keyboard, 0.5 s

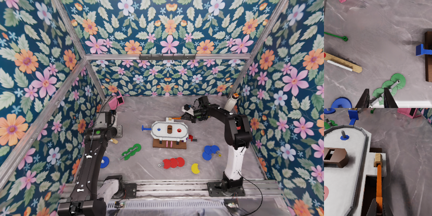R 145 774 550, -87 49 7, 6 -3 100, 6. L -258 670 385, -1 82 57, 100 -1 2, 20. Camera 883, 0 77 64, 100 0 0

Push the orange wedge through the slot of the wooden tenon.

R> a4 f1 x6
